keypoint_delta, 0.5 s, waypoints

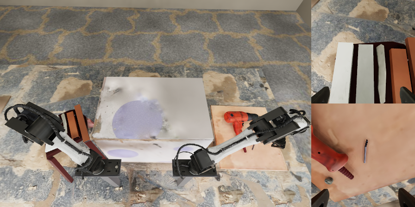R 628 904 347, -7 100 3, 85 7 -53, 93. L -576 857 417, -30 72 62, 90 -2 45, 93. Camera 1007, 1 84 55, 100 -2 0

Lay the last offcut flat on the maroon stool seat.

R500500500496499503504500498 L504499498505500502495499500
